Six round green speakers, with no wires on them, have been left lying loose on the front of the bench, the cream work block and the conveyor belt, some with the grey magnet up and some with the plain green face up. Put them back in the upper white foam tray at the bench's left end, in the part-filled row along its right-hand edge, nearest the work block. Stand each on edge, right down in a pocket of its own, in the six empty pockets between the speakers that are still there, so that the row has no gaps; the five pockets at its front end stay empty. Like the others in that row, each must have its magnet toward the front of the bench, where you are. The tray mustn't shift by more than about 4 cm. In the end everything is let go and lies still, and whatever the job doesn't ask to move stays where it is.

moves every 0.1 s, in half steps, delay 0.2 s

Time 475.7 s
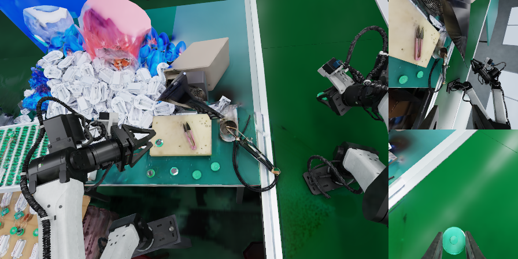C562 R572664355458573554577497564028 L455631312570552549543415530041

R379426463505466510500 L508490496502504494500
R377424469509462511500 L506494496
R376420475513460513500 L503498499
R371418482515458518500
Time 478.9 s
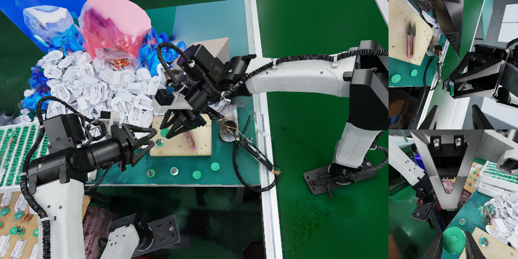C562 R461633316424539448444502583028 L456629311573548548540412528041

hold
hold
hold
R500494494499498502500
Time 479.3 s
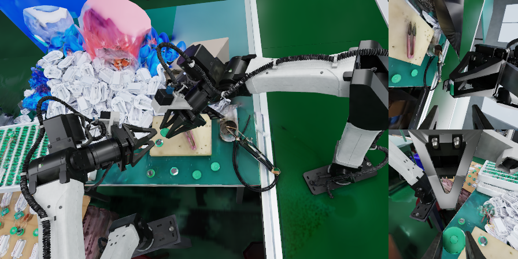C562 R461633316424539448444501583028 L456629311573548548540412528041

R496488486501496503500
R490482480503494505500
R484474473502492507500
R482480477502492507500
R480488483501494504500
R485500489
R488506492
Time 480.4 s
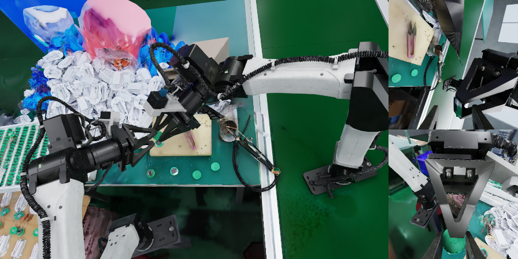C562 R457628312424537446441497581027 L456629311573548548540413528041

R494506498
R496506499
R496504499
hold
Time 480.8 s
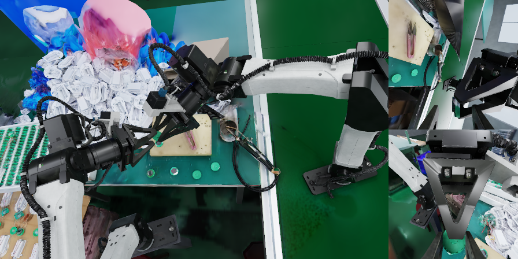C562 R457629312424537446441497581027 L456629311573548548540413528041

hold
hold
hold
hold
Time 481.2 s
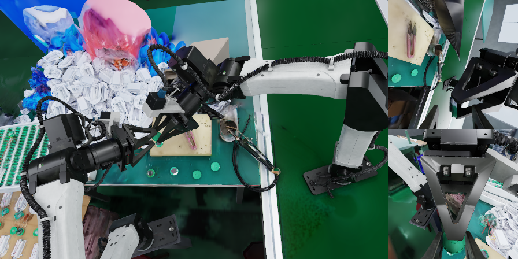C562 R456629312425537446441498581027 L456629311573548548540413528041

hold
L500498500502500501466
L500498500502500501466
L500498500500500500485
L502496501
L502496501
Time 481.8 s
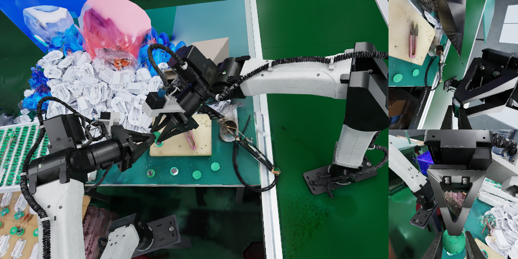C562 R456629312424536446441497581028 L456630311572549548540413529007

L502494501
L502496501503500499506
L502496501
L502496501
L502496501
L502496501
L502496501
L502496501
L502496501
L502496501
L502496501
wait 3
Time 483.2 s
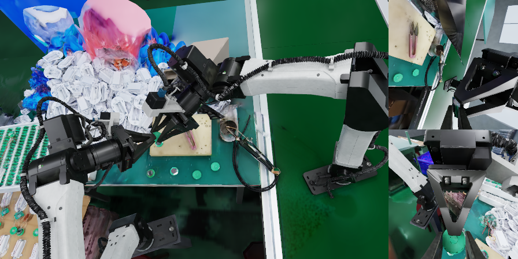C562 R456629311425536445441498580028 L456630311572550548540413529006

R500502500502500501515
R500502500502500501515
R502502501501500498509
R501502504 L496508499
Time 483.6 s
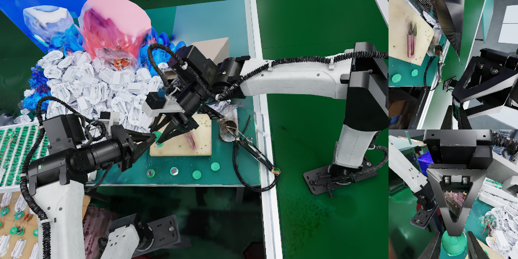C562 R456629311425536445440498580037 L457629311573548549540412527006

R501502504 L494512498495498503500
R501502504 L494512498495498503500
R501502504 L478508497489492507500
R501502504 L462504493483488511500
R509510518499504496500 L423508508470472521500
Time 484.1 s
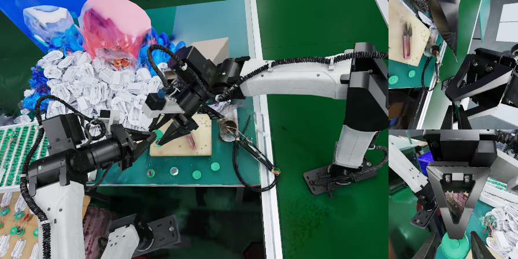C562 R456629311425536445440497580041 L457628311574546549539411525006

R518518529499510491500 L394516521460462531500
R504556527499530472500 L358538545447446545500
R491590520496550454500 L332556559438434557500
R470630513499576441500 L331564561430428558500
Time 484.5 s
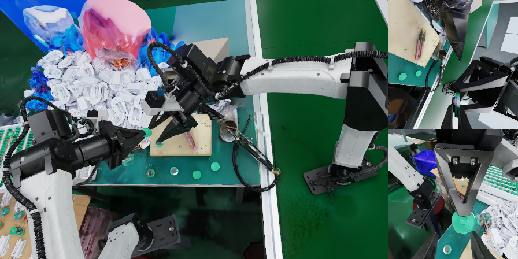C562 R456629314423538449444496582041 L447627314564557552540418540006

R454658504500594432500 L326566559427418560500
R447676518502602433500 L319560561431414565500
R446678547506606439500 L316556562435414569500
R454630592510592457500 L311552565443418569500
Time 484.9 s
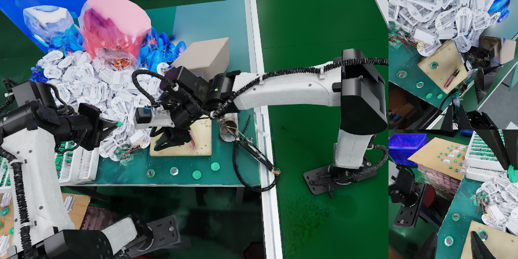C562 R450645312424559473470505595041 L424635327530584545538447575006

R463580616512576472500 L308546562447420571500
R479542618509554486500 L308544555452428568500
R487530607506538494500 L312540550455436565500
R502532577503524497500 L327544538461448554500
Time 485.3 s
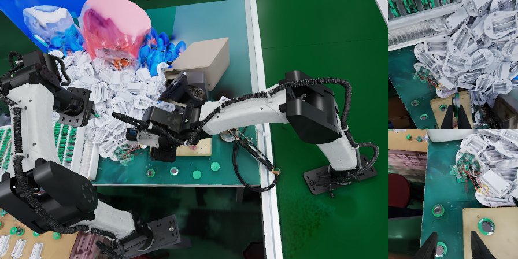C562 R442668319437577502507503600041 L398643342491597524518478596006

R503536547501516496500 L339548526464458545500
R502524524500510500500 L373552501470470532500
R500514513499508502500 L403556486475480523500
R500508513499508502500 L443548474478488516500
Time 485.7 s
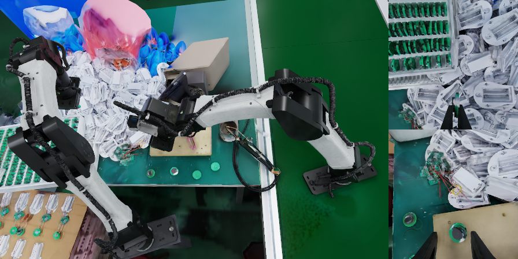C562 R441672329439579511517500598041 L378650356469594510501489599006

R500508513499508502500 L463538479485492514500
R500508513499508502500 L471540480485494512500
R500508513499508502500 L474542478484494509500
R498506512501506503500 L474528483487494513500
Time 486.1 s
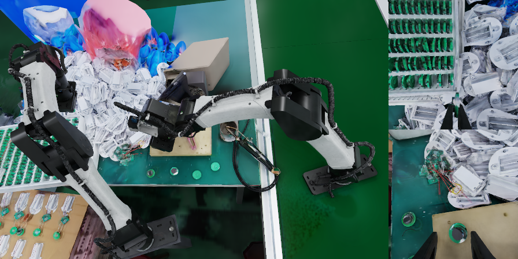C562 R441673330440579511518500598041 L369657356464593503495495600006

R501508511 L472522482489494513500
R502510507 L475522481488494511500
R503510505 L475516479488494511500
R501504503 L475510481488494511500
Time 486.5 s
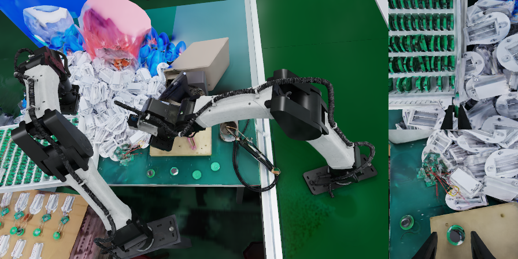C562 R441673331439578512520500598041 L369660356464593502495496600006

L475510479488494511500
L475510479488494511500
L475510479488494511500
L479512480489496509500
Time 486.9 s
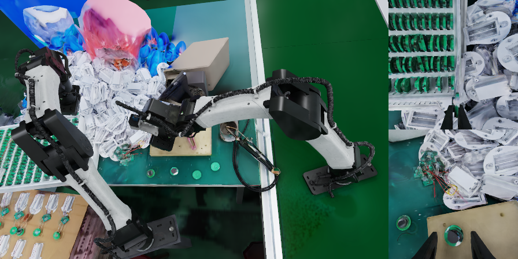C562 R441674331439578513521500598041 L369661356463593502495496600006

L484512484489496507500
L491514489492498504500
L496510494495498503500
L499506496
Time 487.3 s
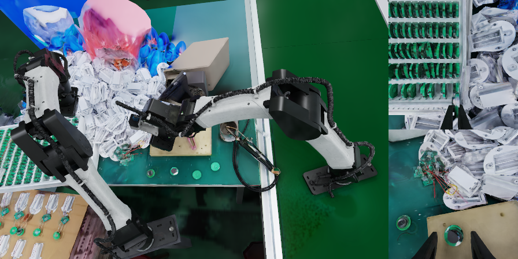C562 R441674331439578513521500598041 L366661354460591498493499600006

hold
hold
hold
hold
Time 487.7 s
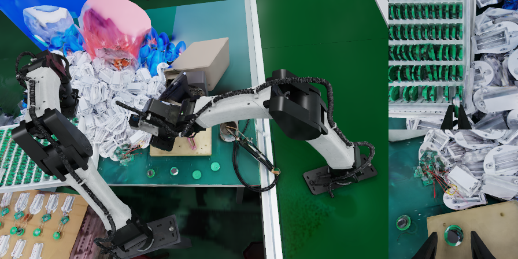C562 R441674331439579513521500598041 L366662354459591496493501600006

R501502498 L501502498501500496500
R501504498499500497500 L497502495
R501512498 L496504494502502494500
R501516498497500495500 L498504493503502492500
R501522498497500495500 L501502498504504493500
R501528498498500493500 L505502504504504493500
R501524498498500493500 L508502507506506496500
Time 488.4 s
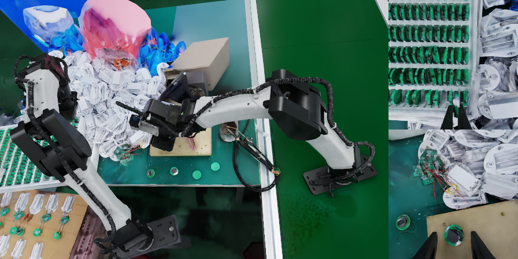C562 R441675331440579513521500598041 L364664352460591494491502600006

R501520498 L509502510506506496500
R500512500 L510504508506506496500
R498506499 L508498509506506496500
R498506499 L508496509508506496500
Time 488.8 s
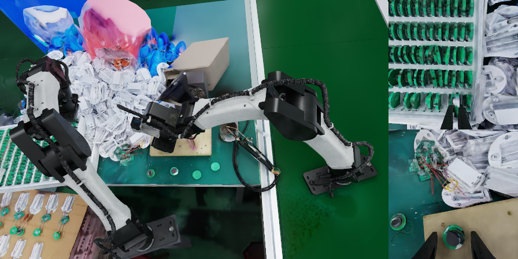C562 R442678331442580512521500598041 L364666351460592494490503600006

R498506499 L508494509506506496500
R498506499 L509494510506506496500
R498504499 L508490507506506496500
L508488507506506496500
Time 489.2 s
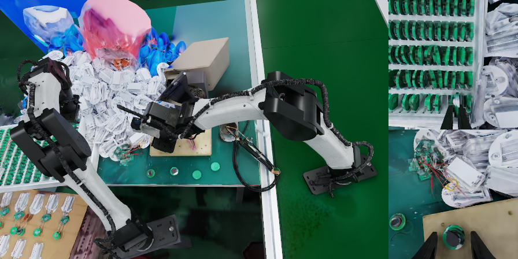C562 R442679331442581512521500598041 L364668351460592494490502600006

L508488507506506496500
L508488507506506496500
L508490507506506496500
L508488507505504497500
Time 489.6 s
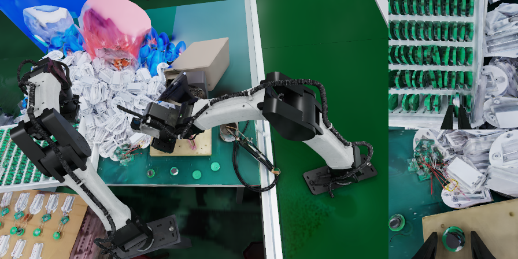C562 R441679331442581512521500598041 L364668351460592494491502600006

L506488506505504497500
L507488504
L506488502
L501490498
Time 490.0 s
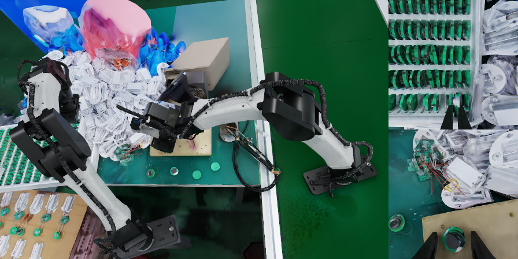C562 R441679331442581512521500598041 L364668352461592496492502600006

L498488499
L496490499
L496492499
L497496497
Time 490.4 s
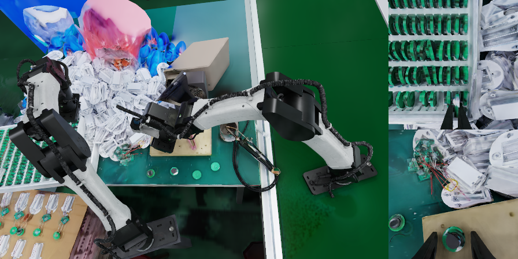C562 R441679331442581512521500598041 L365667352463593498494500600006

L496496499
L496496499
L497496497
L496496499
L496498499
L496498499
L497498501
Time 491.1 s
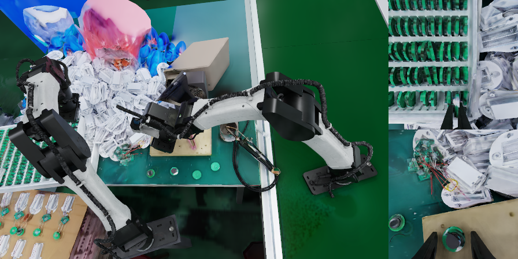C562 R441679331442581512521500598041 L365667352463593498493500600006

hold
hold
L499504502
L499508502498498499500
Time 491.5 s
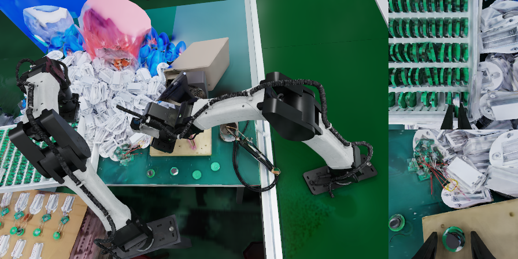C562 R441679331442581512521500598041 L365667352462593497493500600006

L500510500
L500512500
L499510502
L499510502
L499510502
L499512502
L499510502
L499510502
L499510502
L499510502
L499510502
L499510502
L500512500
L500510500
L500508500
L502504501
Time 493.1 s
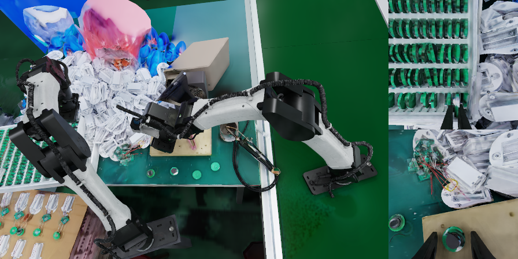C562 R441679331442581512521500598041 L365667352462592497493500600006

hold
hold
hold
L504502506503502497500
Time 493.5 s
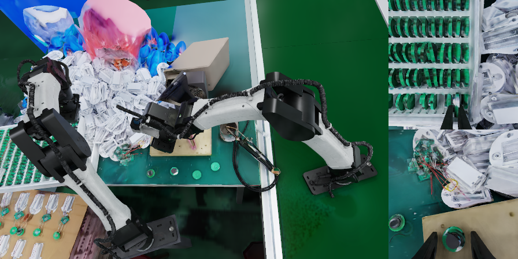C562 R441679331442581512521500598041 L365668352462593497492501600006

L508504513507502492500
L511506517510504491500
L515508518510504489500
L516512516508504490500
L514514515506504489500
L514516515506504489500
L514518515506504489500
L514516515506504489500
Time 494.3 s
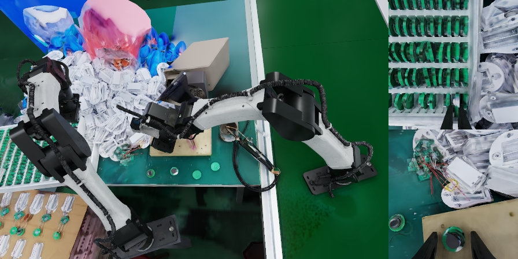C562 R441679331442581512521500598041 L365668353463593497493500600006

L512512515507504492500
L509510510504502493500
L508510507504502495500
L504508501501502498500
L499506497497500501500
L499506497
L499506497
L499506497
L501504498
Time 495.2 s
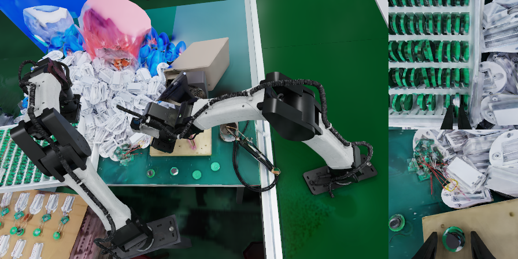C562 R441679331442581512521500598041 L365669353463593496493501600006

L501504498
L501504498
L499504497
L501504498
L501504498
L501504498
L499504497
L499504497
L501504498
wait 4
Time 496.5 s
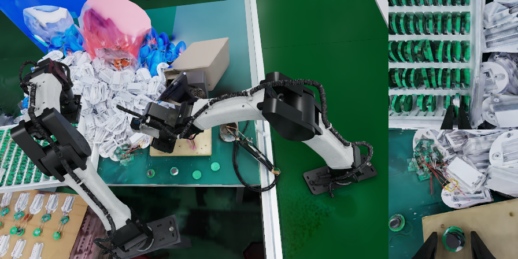C562 R441679331442581512521500598041 L365670352463593496493502600006

R503506499 L501500498500500500514
R503512499499500497500 L501500498501500498505
R503512499 L501494498
R503510499 L503486497501502498500
R503510499499500497492 L505476497504502501500
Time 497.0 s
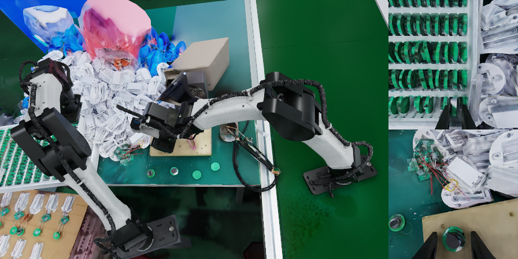C562 R441679331442581512521500598041 L364670353462593497493500600015

R503510499499500497492 L504466499
R503510499499500497484 L513452492
R501510496499498497488 L522436486506502502500
R502496494498498499494 L551420467509516499500
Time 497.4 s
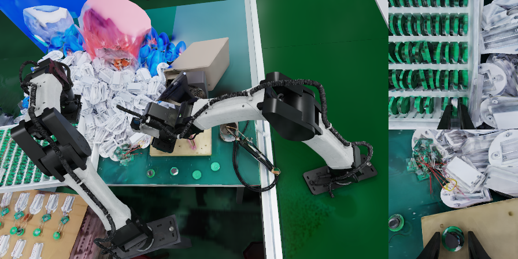C562 R441679331443581513521500598032 L364670353462593497493501600012

R503480491498498499495 L581404447510532497500
R512454472498498499495 L618398432517572493500
R519428451498498499495 L632400446528608493500
R541396427501486503505 L636414461535634495500
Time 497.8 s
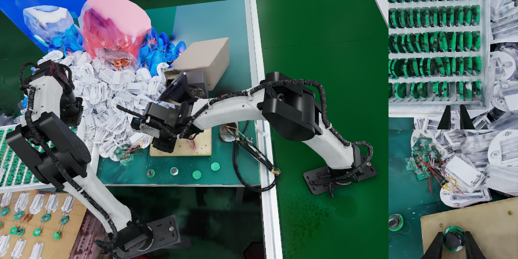C562 R442679331443582513522500598028 L371665346463593498499502600011

R557368407504474508500 L630422485542648501500
R576342418505460516500 L626432501547654510506
R584332438507450523500 L625436504549658517506
R595342463509442524500 L623434504557658526509
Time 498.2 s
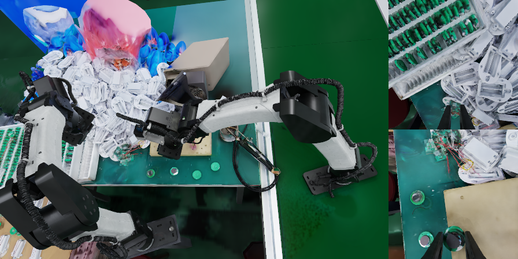C562 R451672321449586508516501599028 L390656331473593524552493585012

R601354475509438524500 L623428506563658532506
R609366490509436522500 L622426501569654538509
R614374494509436524500 L625424500576652545506
R604386485509442524500 L628424497583648549508
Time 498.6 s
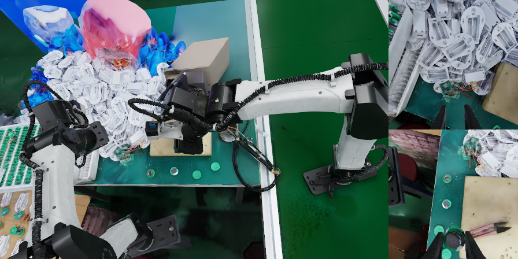C562 R465653314444583497494500600028 L405654327492587549592488538022

R594400473509446522500 L632422492588644551506
R556424464506458519500 L633420488598640554508
R527442463506470515500 L635418482604636554505
R506456475504482514500 L635418476610630554505
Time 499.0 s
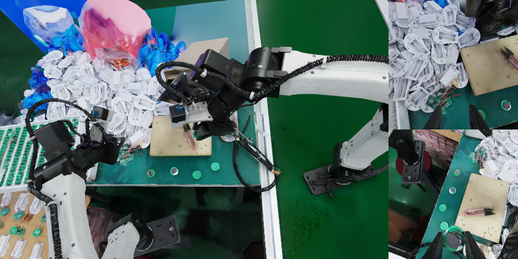C562 R481637315441579485471497596028 L420651324517572568596504471033

R497454484505488516500 L638416473617626554500
R491450490506490521500 L642416466624620552500
R486448491505490523500 L647416459629618550500
R485448493507490523500 L650414451634610546500
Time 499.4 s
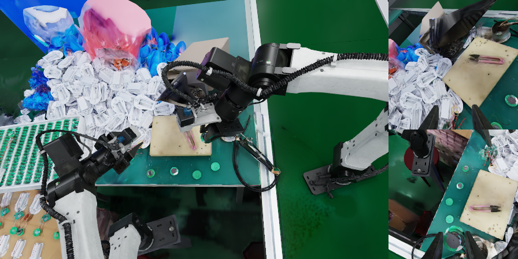C562 R487636313445581479464499593028 L438646321548549573554550432040

R485448493507490523500 L648412449638604541500
R487452494506492521500 L644414449633592532500
R487458496504494518500 L632416454628578527500
R488472498504498514500 L602424467600554515500
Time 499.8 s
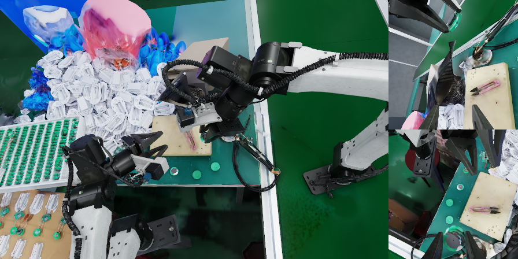C562 R487634312443579479462497592028 L461640317576526559505589454040

R489490501502498507500 L574434481575532509500
R493500502 L538446494550514502500
R497504501 L518458498534508501500
R497506501 L506466496526506498500
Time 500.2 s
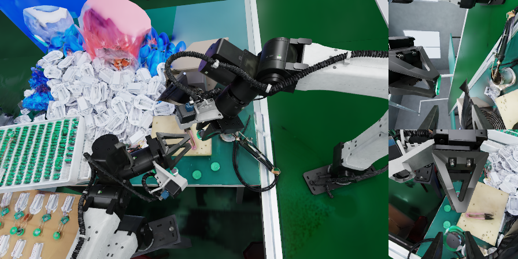C562 R485629311438576479460493591028 L477635312589514543489599490040

R499506502 L505470491520506498500
R499506502 L506470487520508498500
R499506502 L506474487517508499500
R499506502 L507476485515508499500
